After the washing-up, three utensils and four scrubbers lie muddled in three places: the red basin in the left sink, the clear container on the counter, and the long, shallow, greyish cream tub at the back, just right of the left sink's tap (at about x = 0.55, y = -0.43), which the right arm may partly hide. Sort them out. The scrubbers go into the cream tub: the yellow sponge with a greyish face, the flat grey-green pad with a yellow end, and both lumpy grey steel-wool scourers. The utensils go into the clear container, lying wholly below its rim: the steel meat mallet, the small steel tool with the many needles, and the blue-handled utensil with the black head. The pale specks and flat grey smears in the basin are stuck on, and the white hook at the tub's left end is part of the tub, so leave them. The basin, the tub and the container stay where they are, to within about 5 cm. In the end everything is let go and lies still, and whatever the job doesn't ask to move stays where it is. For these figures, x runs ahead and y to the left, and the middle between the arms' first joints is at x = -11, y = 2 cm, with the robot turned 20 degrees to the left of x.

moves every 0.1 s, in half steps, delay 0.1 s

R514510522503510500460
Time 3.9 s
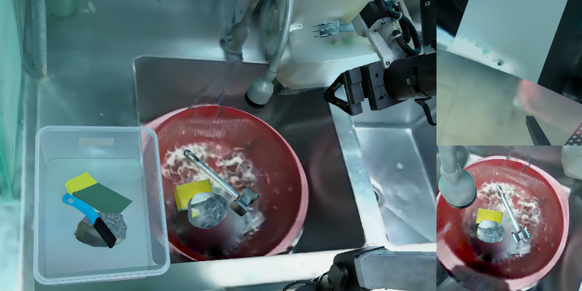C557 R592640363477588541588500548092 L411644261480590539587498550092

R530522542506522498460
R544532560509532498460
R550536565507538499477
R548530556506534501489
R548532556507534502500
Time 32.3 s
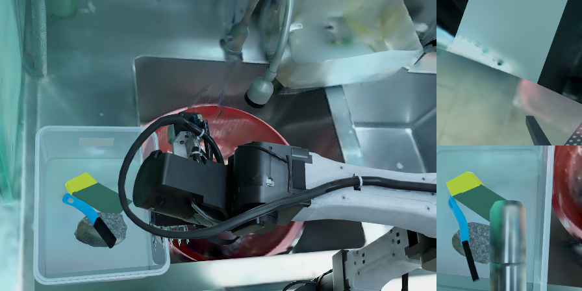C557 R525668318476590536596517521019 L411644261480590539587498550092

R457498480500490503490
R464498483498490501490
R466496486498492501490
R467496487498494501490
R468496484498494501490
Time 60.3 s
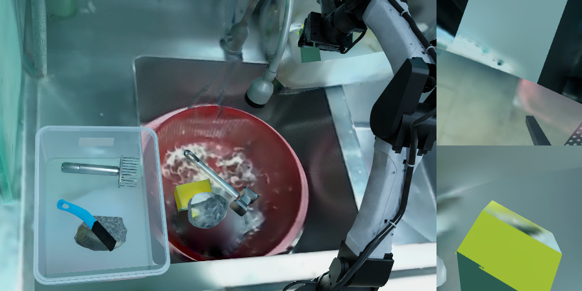C557 R610697432499595531600500505045 L411644261480590539587498550092

R489366489528490504500
R478394459528480504500
R469448433521470504500
R472502444505474504500
R469522440497472502500
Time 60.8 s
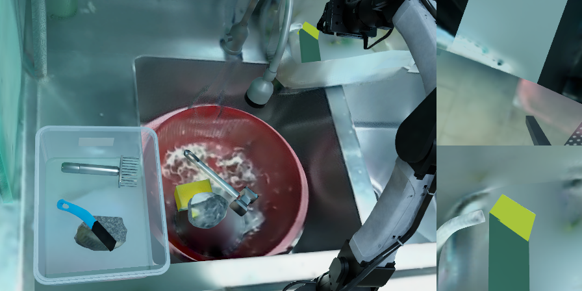C557 R609674426496587548599498511045 L411644261480590539587498550092

R467520434498470501500
R465506416501466502500
R469490443504472502500
R470484445504472502500
R468492436501472502500
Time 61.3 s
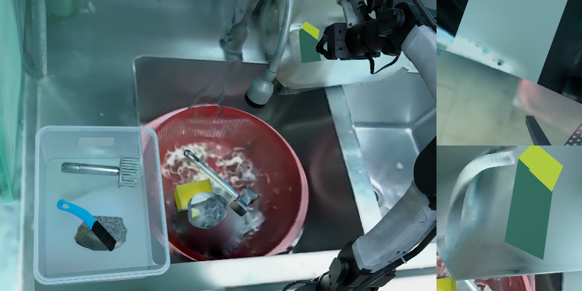C557 R607674412491587548597497525045 L411644261480590539587498550092

R466496420498468501500
R469494443498474501500
R466494440498472501500
R465500431496472501500
R462500415493468501500
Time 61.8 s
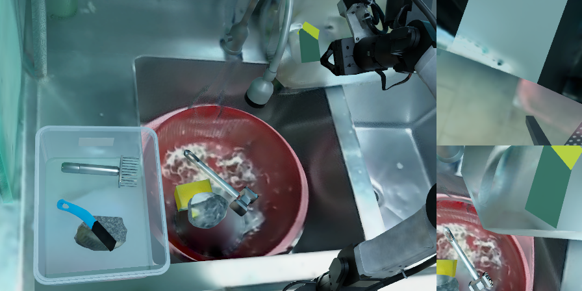C557 R605669399486586549593494537045 L411644261480590539587498550092

R466496440496474501500
R463498443497474500522
R459506433494472499522
R456506417492468499511
R465504441493474501500
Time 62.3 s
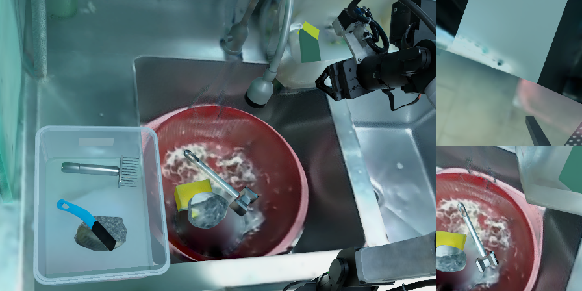C557 R601665385482587545587492549067 L411644261480590539587498550092

R459506443494472499500
R451516437492470499500
R444516422490468497500
R459512443494476499500
R457516447494476499500
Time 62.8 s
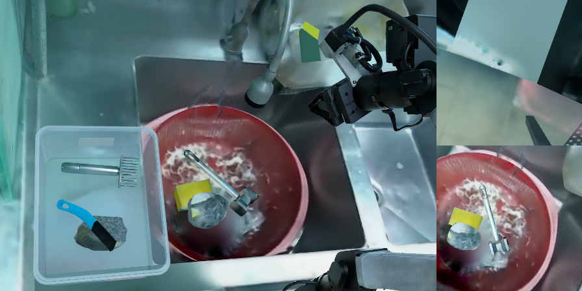C557 R595663371477588542577491563068 L411644261480590539587498550092

R449526441490474497500
R439530428488468494500
R458524449491478495500
R457524455491480495500
R450530448489478493500
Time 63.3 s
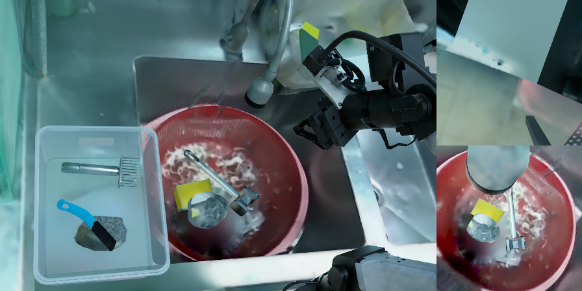C557 R585663360472589537565490575068 L411644261480590539587498550092

R438536436488474491500
R457530455491484495500
R455530459491486495500
R447532455489484493500
R433536446488478491500
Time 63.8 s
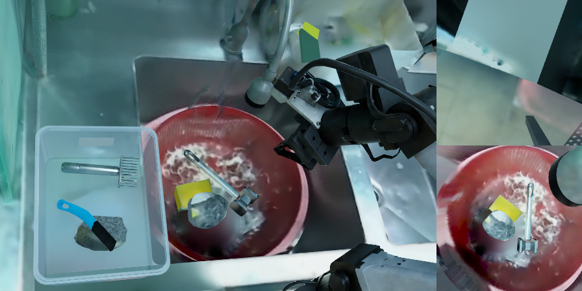C557 R575665350469590530551489585068 L411644261480590539587498550092

R453534463488486491500
R452538467488486491500
R442540464490484490500
R427542455489478489500
R446536469490486490500
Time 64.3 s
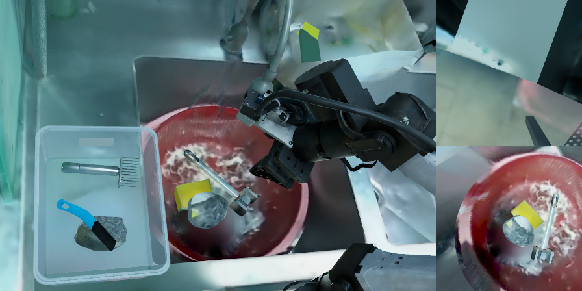C557 R564668340467592522537490593068 L411644261480590539587498550092

R442530471491486492500
R430524471494482495500
R413524463492478496500
R433516476494484499500
R432514474494484499500
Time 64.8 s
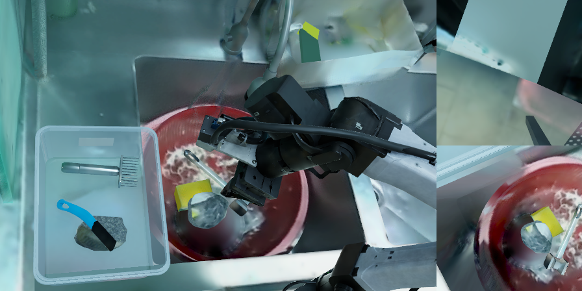C557 R553673333470594514523493597068 L411644261480590539587498550092

R421512470494480499500
R406518464492476499500
R430518471492482499500
R430518468492480499500
R421516463491478502500
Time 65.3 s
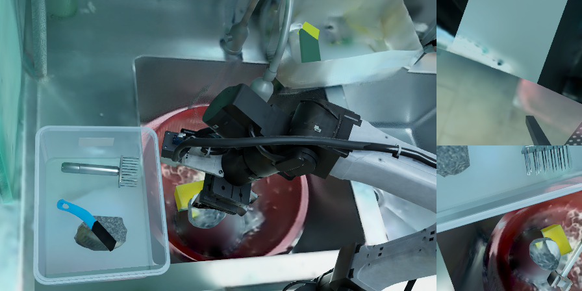C557 R541676328470595509511494599068 L411644261480590539587498550092

R414520458491474502500
R439520466492480499500
R447518470492482499500
R446514473491482502500
R444516470491482502500
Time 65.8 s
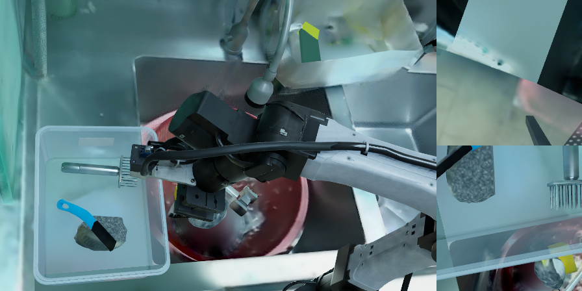C557 R531677324469595504500496600068 L411644261480590539587498550092

R450518471493484501500
R455516474493486501500
R460516478493488501500
R461516479493488501500
R463516478493488501500
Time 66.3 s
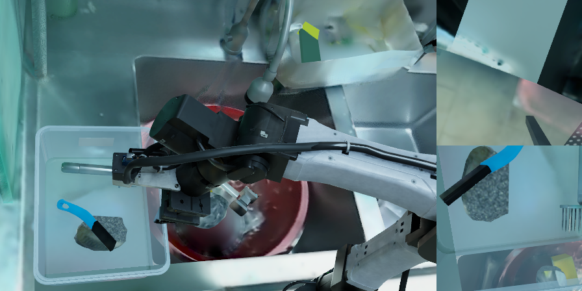C557 R526678321469595501495497600068 L411644261480590539587498550092

R462516477493486501500
R462516477493488501500
R467516480493490501500
R474514482494492499500
R475514484496492501500
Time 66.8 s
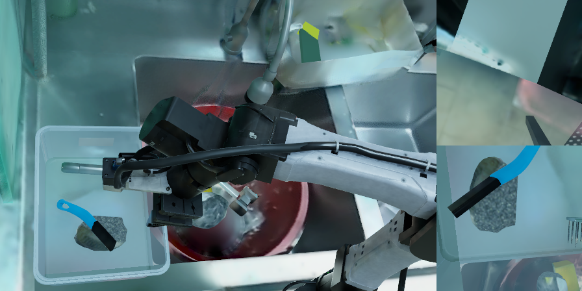C557 R523679320469595499491498600068 L411644261480590539587498550092

R476512486496492501500
R479514486494494499500
R479514486494494499500
R483512488494494499500
R490506490
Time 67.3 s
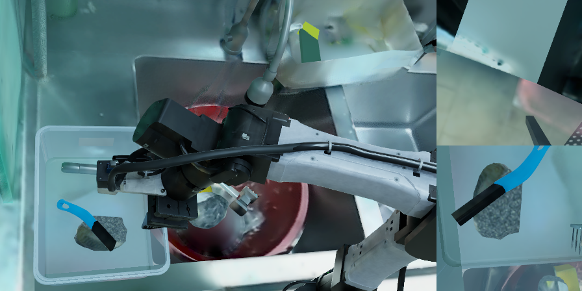C557 R521680319469595497489500599068 L411644261480590539587498550092

R494500495
R496500498
hold
hold
hold
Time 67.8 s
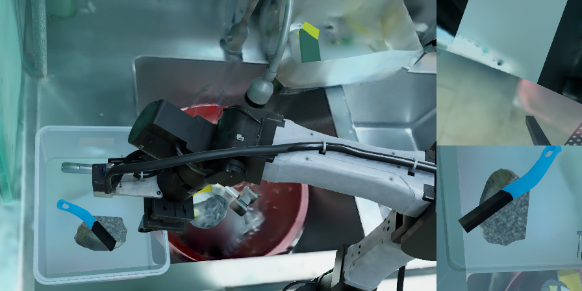C557 R520681318469595495487501599068 L411644261480590539587498550092

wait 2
R497524502498502491500
R494550505495502484500
R492576503493504478500
R494586502492504473500
R497560502493504481500
R493552501493504485500
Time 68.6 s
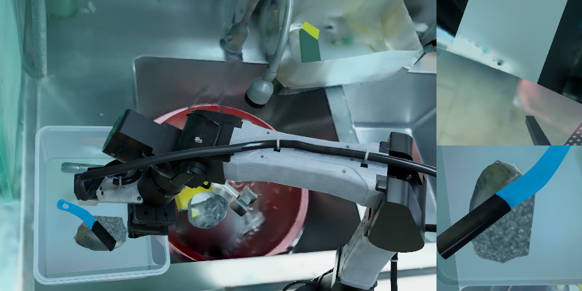C557 R518693318480598492488506599068 L411644261480590538587498550092

R489552499495504486500
R485554497493504491500
R482552493492502496500
R475536487493502508500
R469524483494502515500
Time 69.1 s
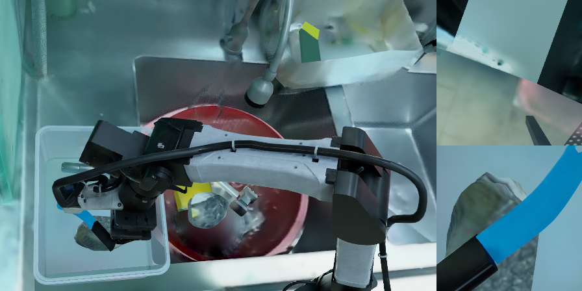C557 R513704318484598489488509599068 L411644261480590538587498550092

R477524480494504515500
R492532476494504512500
R498534478496504511500
R500526480496504511500
R494516482495506514500
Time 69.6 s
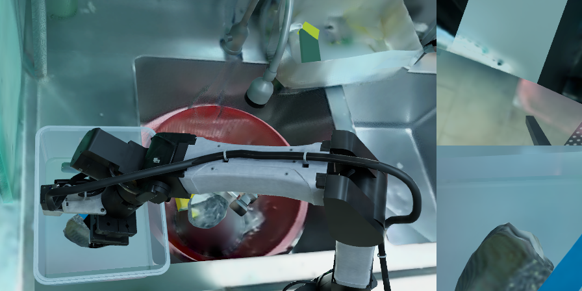C557 R503707317467594489486507599068 L411644261480590539587498550092

R488508481497506515500
R503506485501506507500
R520508487504508499500
R536510495505508491500
R542506503509510488500
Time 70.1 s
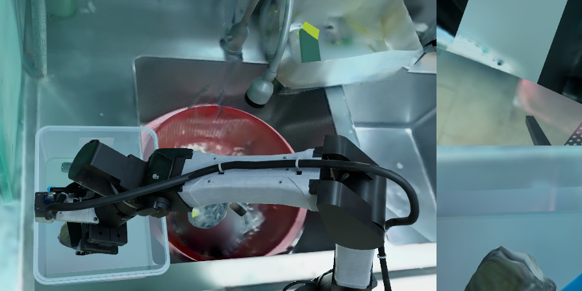C557 R499710314459591489486505599068 L411644261480590539587498550092

R543500507509510488500
R548502506507508487500
R546504507507508487500
R542498508509508488500
R540496507509508488500
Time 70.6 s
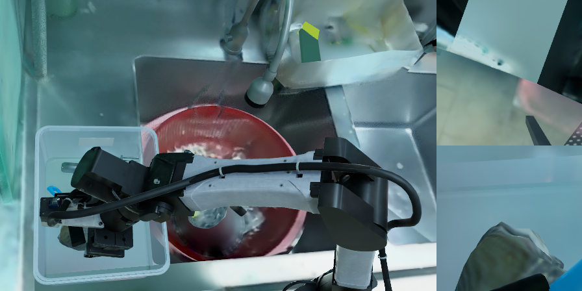C557 R503712314464593493488503599068 L411644261480590539587498550092

R538494506507506489500
R531492504505506494500
R525490506505506496500
R524488504506506498500
R524488504504506499500
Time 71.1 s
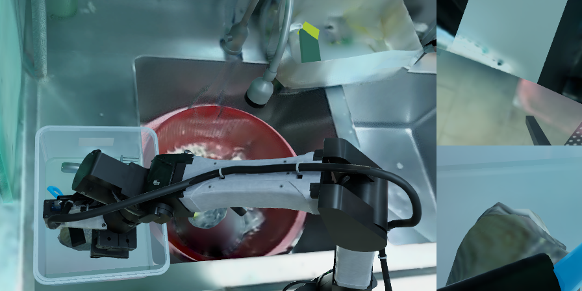C557 R505713314468595495489502599068 L411644261480590539587498550092

R522488503503504498500
R522488503503504498500
R515490503
R512496503
R508502501
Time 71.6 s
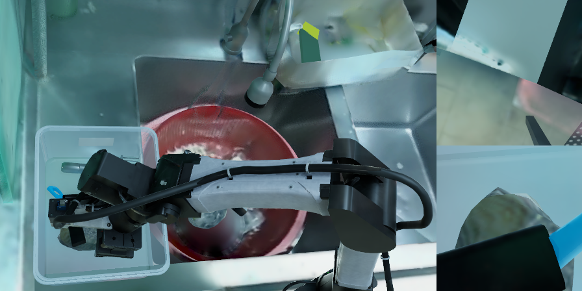C557 R507711315468595496490501600068 L411644261480590539587498550092

R506504501
hold
hold
hold
R494500499499500508500
R490498500499500516500
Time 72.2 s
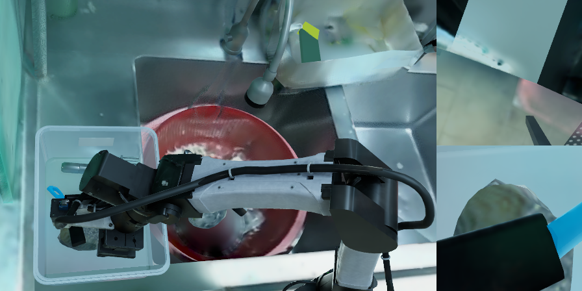C557 R508711315469595497491500600068 L411644261480590539587498550092

R486496501497500522500
R483492501496500524500
R483494498494500525500
R483494498493498523500
R488496497492498519500
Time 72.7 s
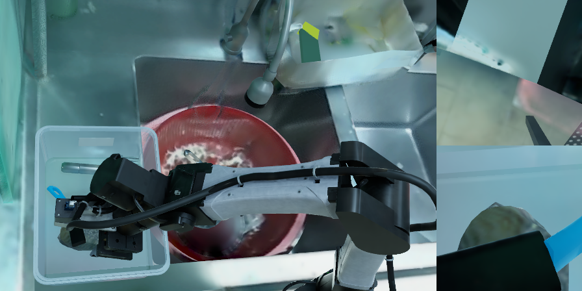C557 R505711315454589498491498600068 L411644261480590538587498550092

R488496501492500516500
R492494503494500512495
R495494504495500506495
R495492504494500505493
R494492505496500505493
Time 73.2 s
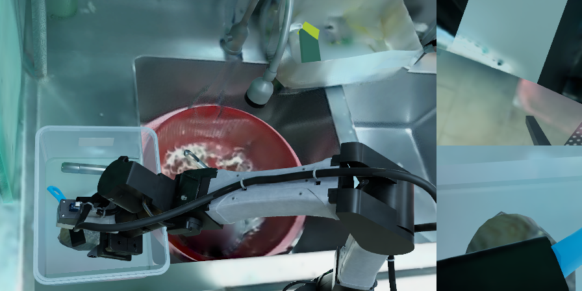C557 R504712314449586496490499600063 L411644261480590538587498550092

R494492505496500505493
R495494504498500504493
R497496502497500502493
R498498501498500501493
R498498501498500501493
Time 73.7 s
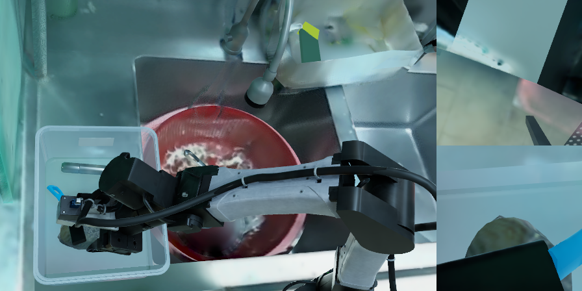C557 R503711314447585495491500600050 L411644261480590538587498550092

R497498500500500500493
R497500500500500500493
R498498501501500502493
R498500501500500500495
R500500500500500500495
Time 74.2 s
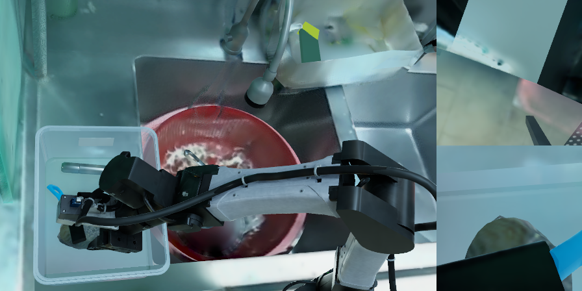C557 R503711315447584494491501600046 L411644261480590538587498550092

R500500500500500500506
hold
R506496501501500492500
R511492501502500483500
R509486505503500478500
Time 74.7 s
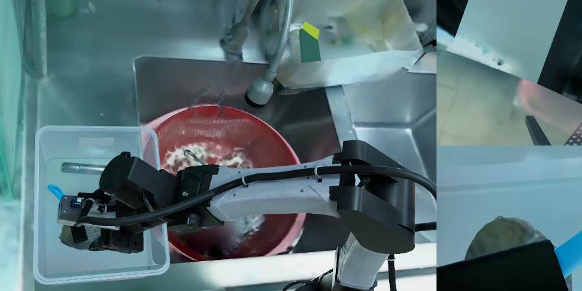C557 R505711314449586494491502600046 L411644261480590538587498550092

R505484509507500477500
R499484511510500477500
R494488512510498477500
R497496512510498474500
R501506512511498471500
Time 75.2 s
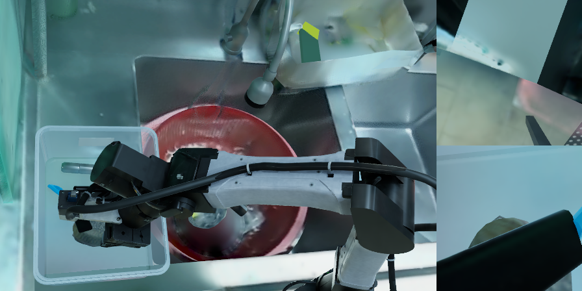C557 R509705315466594494493504600046 L411644261480590538587498550092

R505510509510496470500
R502508509510496470500
R501508507510494470500
R499508506510494470500
R501510504511494469500
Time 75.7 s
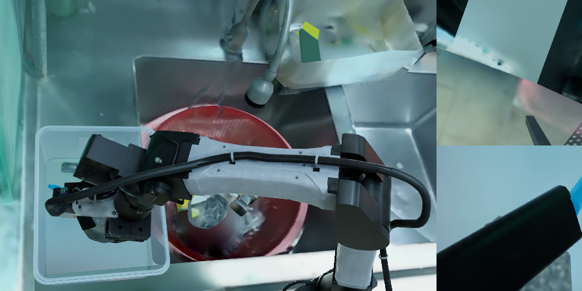C557 R513703316487599495494504600046 L411644261480590538587498550092

R501510504511494469500
R501508504510494470500
R501506504510494470500
R498498504509494475500
R495492504509494483500
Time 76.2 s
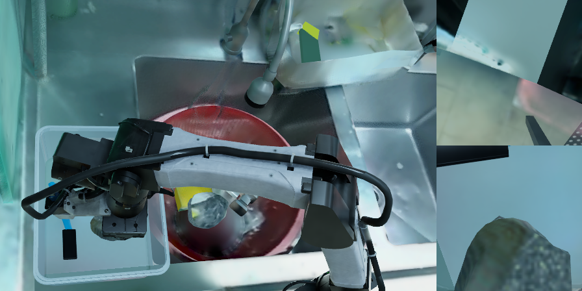C557 R516700317508600497493503600046 L411644261480590538587498550092

R492500503507496489500
R491510502505496494500
R493520501505496494500
R497524500504496492500
R497524500504496492500
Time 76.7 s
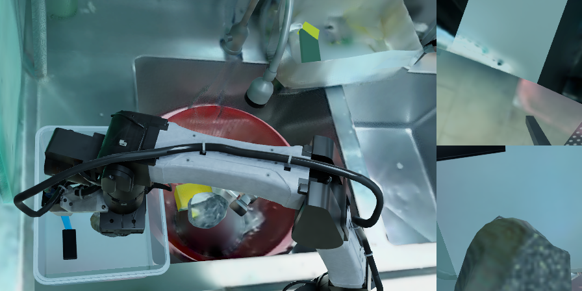C557 R515697317510599499493502600046 L411644261480590538587498550092

R497524500504496492500
R499520498505496494500
R499508498
hold
hold
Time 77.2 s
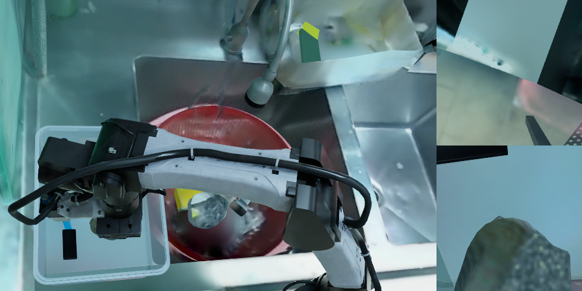C557 R515700317514599501491500600046 L411644261480590538587498550092

hold
hold
hold
R497470500501502504500
R493440498503504508500
R492412499510510523500
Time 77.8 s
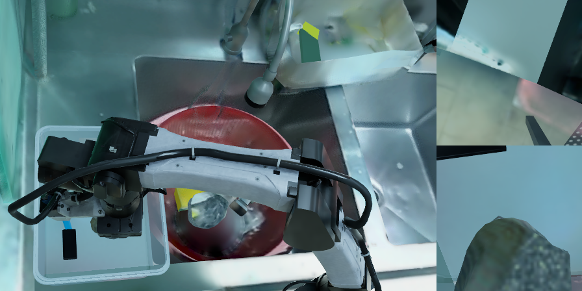C557 R515698317514599501491500600046 L411644261480590538587498550092

R491398502515516536500
R526388508521524540500
R561384516522530538500
R582408525518532527500
R586434530513528517500
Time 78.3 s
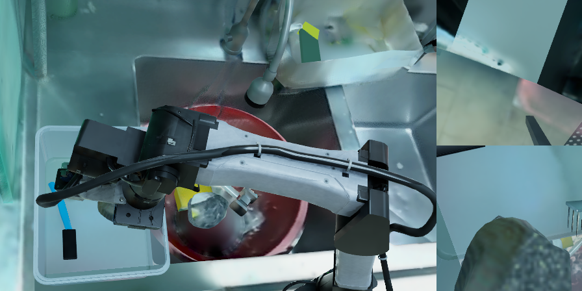C557 R519680318495599511503489599046 L411644261480590538587498550092

R586456530511526511500
R564474527508520507500
R564472531509520508500
R573474532508520507500
R588470538509522505500
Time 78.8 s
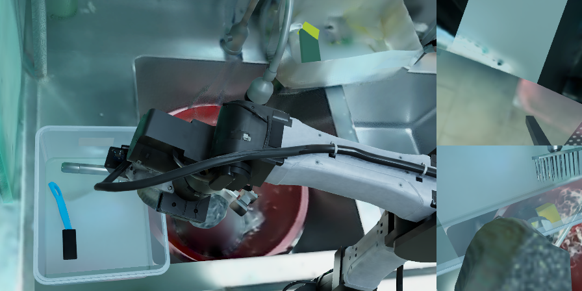C557 R532672322492598518515484597045 L411644261480590538587498550092

R566472530508518507500
R570478529508518507500
R580484532508518504500
R592482537508520504500
R569482527508516504500
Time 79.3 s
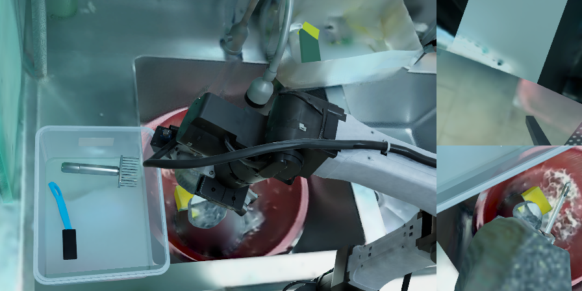C557 R545668328491597523527480594045 L411644261480590538587498550092

R572486528508514504500
R578494533507516502500
R592492540508518504500
R569492530508512504500
R566494530508510504500
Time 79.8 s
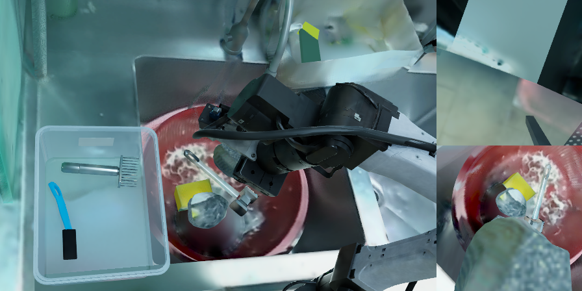C557 R558664335491596528539478589045 L411644261480590538587498550092

R573500535507512502500
R584500544508516504500
R560498529508508504500
R559500530508508504500
R562506538506510505500
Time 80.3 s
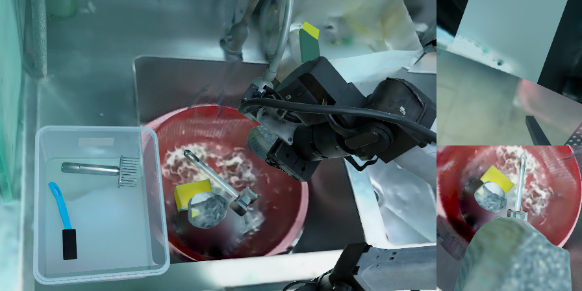C557 R571662343491594533549475584045 L411644261480590538587498550092

R577508547508514507500
R554506527505506506500
R548508526503502508500
R548512536503504508500
R561514546505508509500
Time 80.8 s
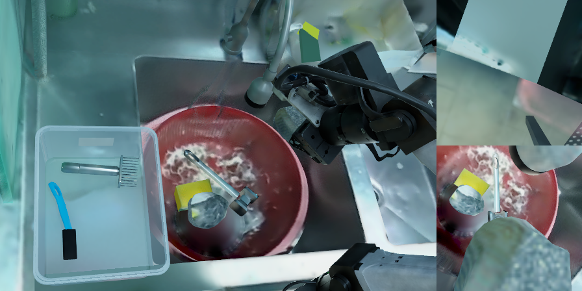C557 R583661353492591540559472576045 L411644261480590538587498550092

R542514525502502506500
R536514527502502509500
R536514540504504512500
R546518553504508512500
R532522531499502508500
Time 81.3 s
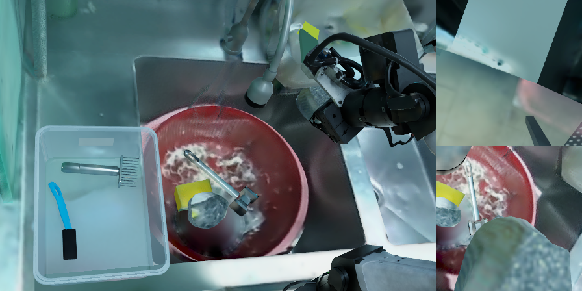C557 R593661365492589546568471567045 L411644261480590538587498550092

R524528534496502508500
R524528547499504511500
R531528562501508512500
R520522543500504510500
R514518545501504512500
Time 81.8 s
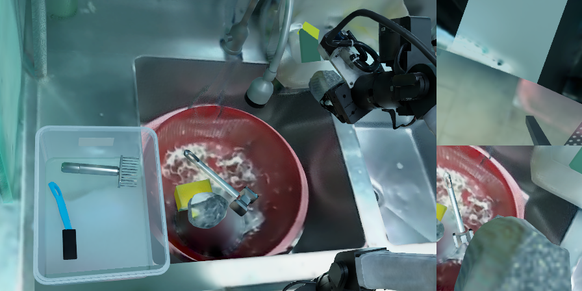C557 R601665376492588547575474561045 L411644261480590538587498550092

R514512557505506514500
R519512574505508514500
R512502554506506511500
R510496558507506512500
R510494568508508514500
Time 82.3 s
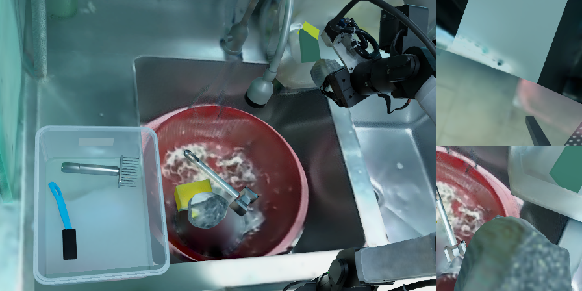C557 R605670388492588547579477557045 L411644261480590538587498550092

R515500585508510514500
R510502558507508512500
R508500559505510514500
R511496570507512515500
R514500587507514515500
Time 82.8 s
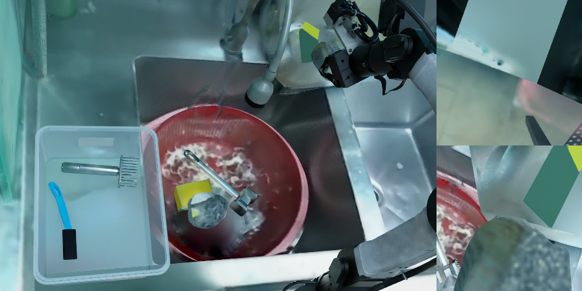C557 R607673401491586550583479551045 L411644261480590538587498550092

R511504560504510512500
R511502560504512512500
R514498570504512512500
R520502585504516515500
R517504558501512512500
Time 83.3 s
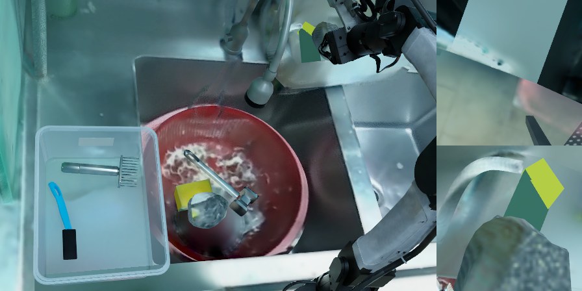C557 R610675417491586551588482545045 L411644261480590538587498550092

R522508551497514512500
R530504558494516512500
R541508572494518512500
R548528559489518511500
R550536545487518510500
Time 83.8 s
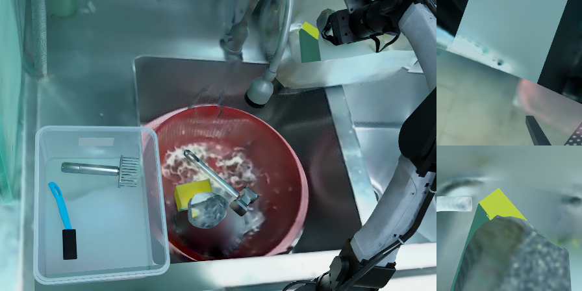C557 R615679429493588546592488537045 L411644261480590538587498550092

R544532534490514510500
R531528524495510509500
R521524517498506507500
R510522510499504506500
R509520508499504506500
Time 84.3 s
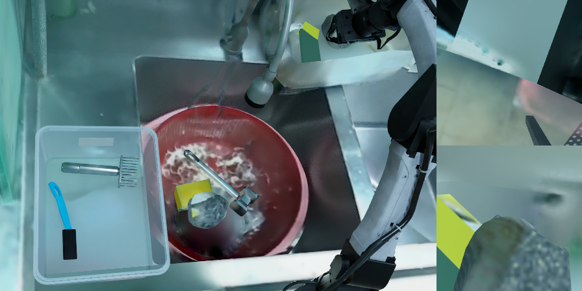C557 R622688435495592540595492531045 L411644261480590538587498550092

R509518508501504507500
R509518508502504506500
R509518508502504506500
R508522504499502506500
R506528501499502506500
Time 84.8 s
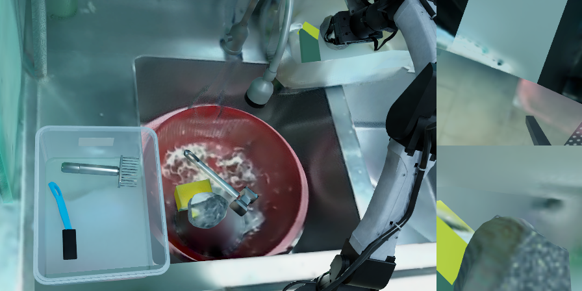C557 R623690436495592540595492530045 L411644261480590538587498550092

R506526501499502506500
R506522495496502505500
R505522491495502506500
R505522491495502506500
R505520491496502505500
